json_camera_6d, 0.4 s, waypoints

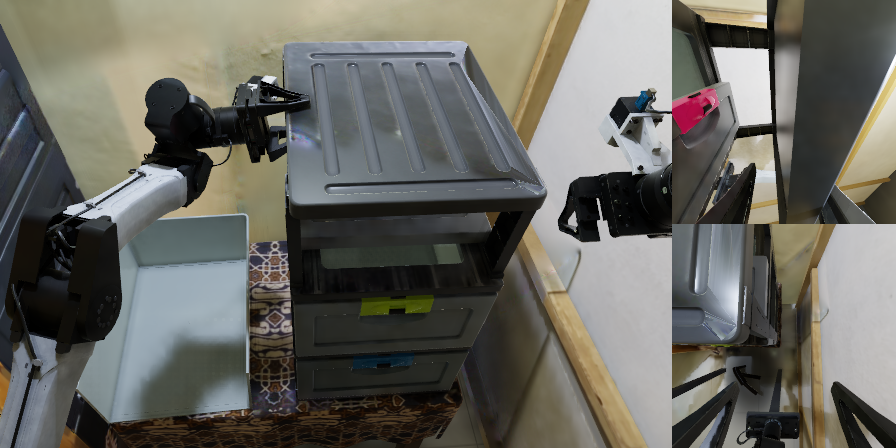R 314 -4 569, -9 22 97, 99 -5 10, 95. L -47 -158 723, 99 -10 -4, -10 -67 -74, 57. Camera 980, 4 -67 -74
{"right": {"position": [0.314, -0.004, 0.569], "rotation": [-0.067, -0.975, 0.211, 0.994, -0.047, 0.098], "gripper": 0.095}, "left": {"position": [-0.047, -0.158, 0.723], "rotation": [-0.053, -0.735, 0.676, -0.098, -0.670, -0.736], "gripper": 0.057}}

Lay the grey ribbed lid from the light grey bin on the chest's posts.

{"right": {"position": [0.314, -0.004, 0.569], "rotation": [-0.067, -0.975, 0.211, 0.994, -0.047, 0.098], "gripper": 0.095}, "left": {"position": [-0.057, -0.165, 0.715], "rotation": [-0.077, -0.742, 0.666, -0.069, -0.663, -0.746], "gripper": 0.062}}
